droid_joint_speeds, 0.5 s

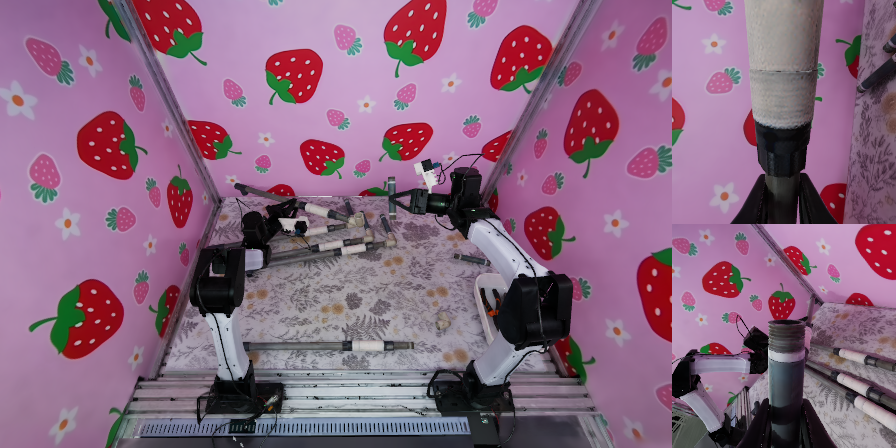R joints 6 97 83 -7 -65 26, 431 -112 324, 32 94 -13, 64 -31 -70, 21. L joints -2 117 62 58 33 77, 545 197 190, 82 -57 2, -10 -18 -98, 21. Camera -133 45 894, 64 1 -77, -1 -100 -2

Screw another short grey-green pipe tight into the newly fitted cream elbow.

[0.21, 0.29, 0.41, 0.08, -0.16, -0.28, 1.00, 0.00, 0.00, 0.00, 0.00, 0.00, 0.00, 1.00]
